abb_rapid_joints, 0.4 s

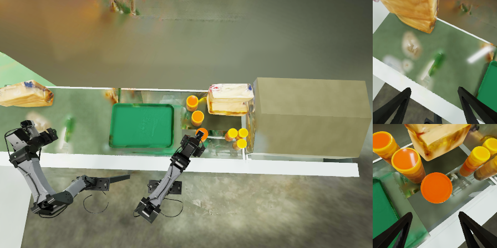R joints -32 69 53 -34 2 -1, 280 -405 158, 52 -35 -78, -54 -84 2, 89. L joints 35 73 77 -60 4 4, 265 408 240, 49 28 -83, 50 -87 0, 92. Camera 138 -340 1262, 22 0 -98, 5 -100 1
T_ROB_R: MoveAbsJ [-31.7,68.6,52.6,-34.4,2.4,-0.6], vmax, fine, tool0;
T_ROB_R: g_MoveTo 88.7;
T_ROB_L: MoveAbsJ [35.2,72.7,77.0,-59.8,3.7,4.3], vmax, fine, tool0;
T_ROB_L: g_MoveTo 91.8;

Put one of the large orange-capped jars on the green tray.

T_ROB_R: MoveAbsJ [-31.8,68.4,54.9,-31.8,0.3,-0.8], vmax, fine, tool0;
T_ROB_R: g_MoveTo 89.9;
T_ROB_L: g_MoveTo 91.6;
